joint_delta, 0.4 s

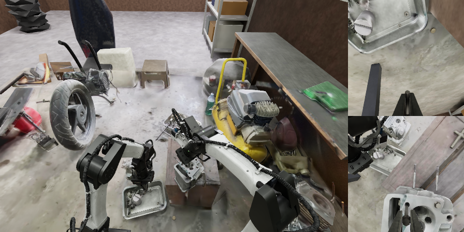R joints 35 96 83 -57 -9 -6, 299 -29 472, 19 32 -93, 68 -72 -11, 10. L joints -20 116 59 -49 14 -14, 228 144 269, -33 -15 -93, -3 -99 17, 5. Camera -84 -14 1118, 70 5 -71, 8 -100 1

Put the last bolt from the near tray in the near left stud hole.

R500498503503501500495 L528432583292646253495
